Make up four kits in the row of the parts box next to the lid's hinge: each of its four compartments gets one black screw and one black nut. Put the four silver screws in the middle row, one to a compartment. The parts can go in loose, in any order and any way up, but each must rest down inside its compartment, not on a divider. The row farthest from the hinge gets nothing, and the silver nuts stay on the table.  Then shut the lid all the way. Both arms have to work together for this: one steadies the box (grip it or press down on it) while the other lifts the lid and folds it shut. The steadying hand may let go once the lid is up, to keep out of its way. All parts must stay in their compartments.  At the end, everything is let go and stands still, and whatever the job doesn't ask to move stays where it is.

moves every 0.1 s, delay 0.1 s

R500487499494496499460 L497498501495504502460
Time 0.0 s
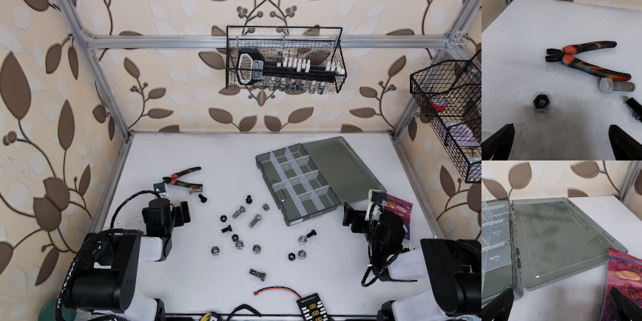C551 R598702369505538592600504493094 L438710372487556582599500516094

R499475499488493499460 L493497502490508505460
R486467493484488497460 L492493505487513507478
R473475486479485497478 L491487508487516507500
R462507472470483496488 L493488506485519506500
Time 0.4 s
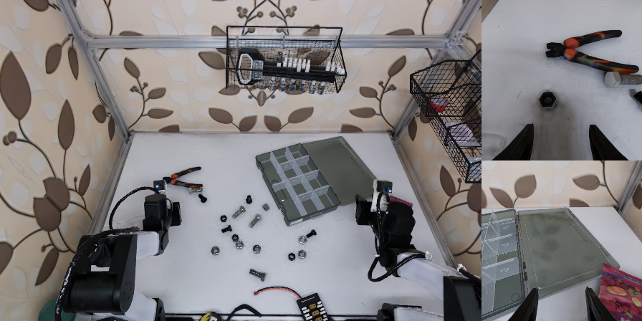C551 R598689370502540592600502497040 L436710372489563577599505510055

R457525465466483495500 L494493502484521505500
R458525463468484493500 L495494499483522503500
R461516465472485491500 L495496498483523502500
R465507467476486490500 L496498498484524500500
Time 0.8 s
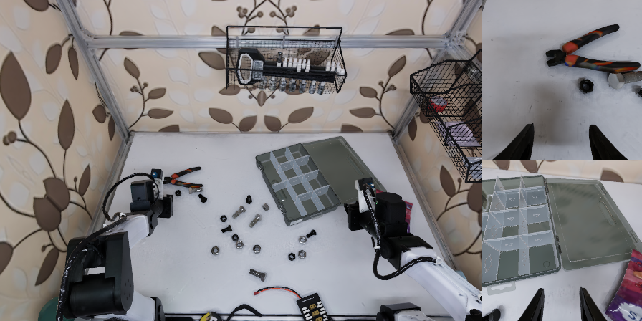C551 R584693363489564576599499515034 L432705376498572569599510493055

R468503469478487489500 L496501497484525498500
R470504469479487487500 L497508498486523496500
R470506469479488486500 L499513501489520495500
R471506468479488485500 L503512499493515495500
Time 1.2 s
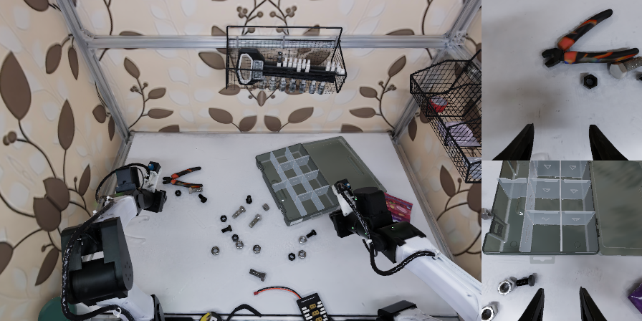C551 R569694353484581557593493535034 L428706379512582557595507471055

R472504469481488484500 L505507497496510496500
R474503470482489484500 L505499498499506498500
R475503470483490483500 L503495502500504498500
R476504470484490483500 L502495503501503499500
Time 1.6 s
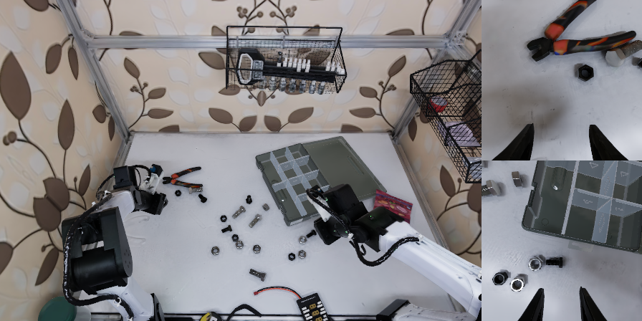C551 R557695345489591540584487553034 L429709378517584552593503464055

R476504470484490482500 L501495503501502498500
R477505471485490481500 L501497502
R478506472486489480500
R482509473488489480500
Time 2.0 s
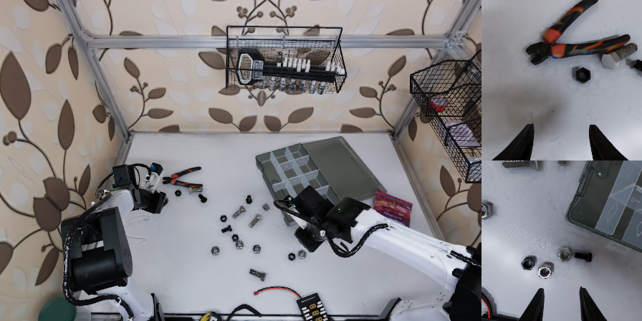C551 R545697337499596527572482567034 L429708379519583552593503463055

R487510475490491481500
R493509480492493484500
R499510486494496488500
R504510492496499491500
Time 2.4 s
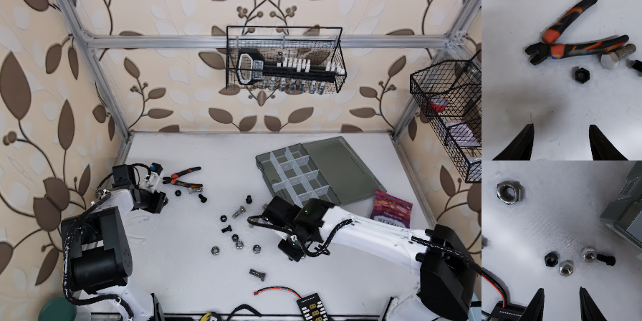C551 R538701332509598520562479576034 L429708379519583552593502462055

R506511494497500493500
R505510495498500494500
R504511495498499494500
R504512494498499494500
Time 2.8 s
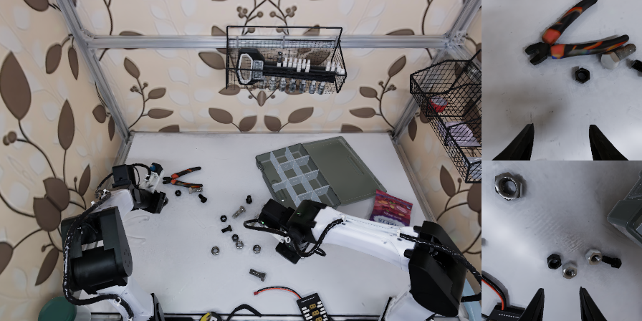C551 R538704331512598519560478577034 L429708379519583552593502462055

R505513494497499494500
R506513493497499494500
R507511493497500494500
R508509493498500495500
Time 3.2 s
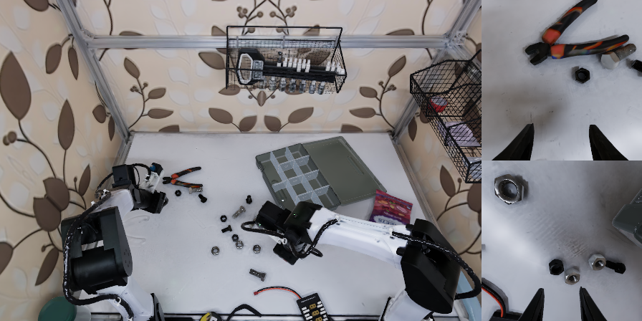C551 R537706332513597518559478577034 L429708379519583552593502462055

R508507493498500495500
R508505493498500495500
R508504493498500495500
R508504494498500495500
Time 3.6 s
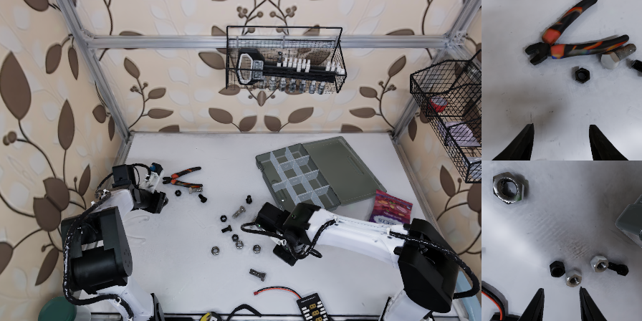C551 R537707331513597518559478577034 L429708379519583552593502462055

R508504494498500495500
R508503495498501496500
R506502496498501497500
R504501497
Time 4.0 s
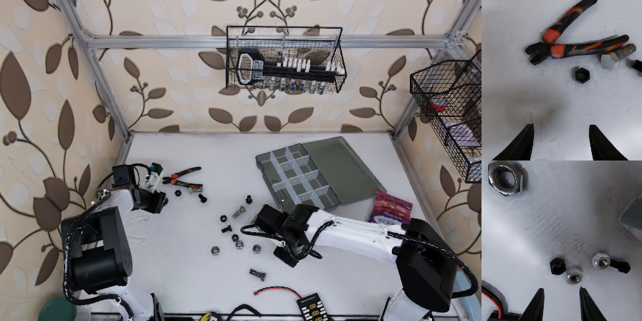C551 R538708330516597517558477578034 L429708379519583552593502462055

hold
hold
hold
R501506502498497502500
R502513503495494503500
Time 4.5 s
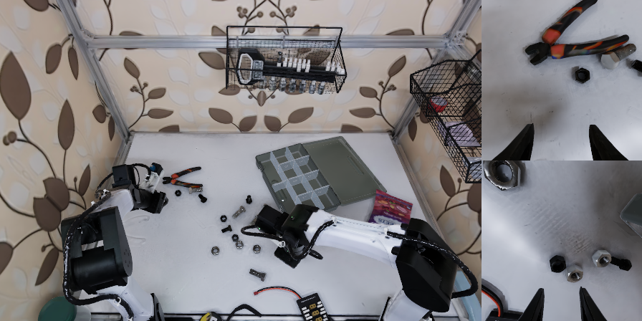C551 R539708330517597516559476578034 L429708379519583552593502462055

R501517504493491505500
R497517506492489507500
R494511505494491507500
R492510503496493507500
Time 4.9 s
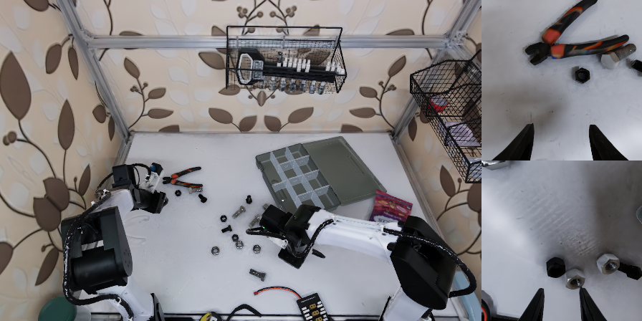C551 R542713330516598512554481582034 L429708379519583552593502462055

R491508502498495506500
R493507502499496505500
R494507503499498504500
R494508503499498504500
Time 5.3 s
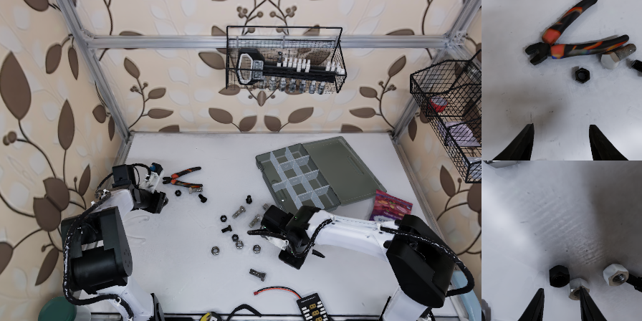C551 R541716330514598511551484584034 L429708379519583552593502462055

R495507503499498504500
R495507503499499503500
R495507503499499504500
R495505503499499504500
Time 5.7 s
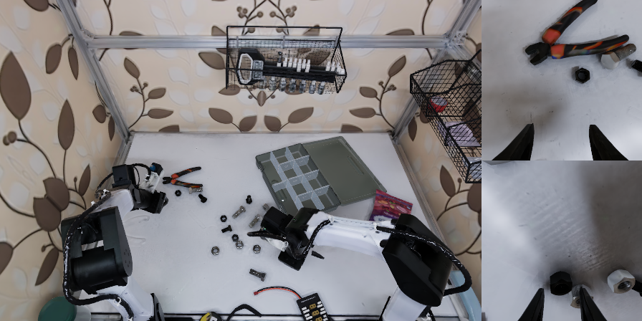C551 R541718330514598511551484585034 L429708379519583552593502462055

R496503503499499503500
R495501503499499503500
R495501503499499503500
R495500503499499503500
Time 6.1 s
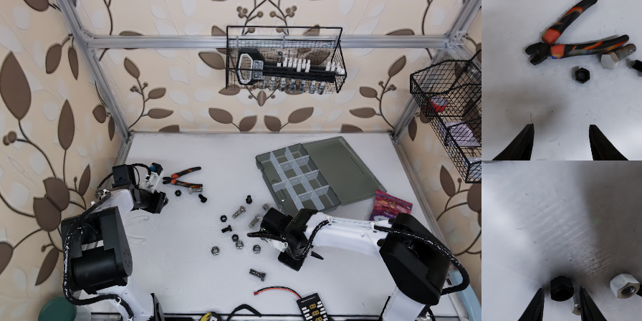C551 R541719330514598510551484585034 L429708379519583552593502462055

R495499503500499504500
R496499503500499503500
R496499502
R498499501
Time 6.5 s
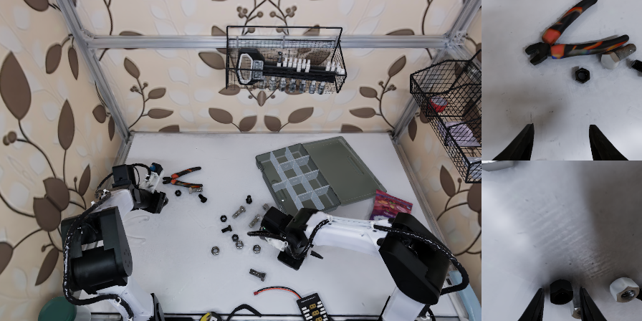C551 R540719330512599510551485585034 L429708379519583552593502462055

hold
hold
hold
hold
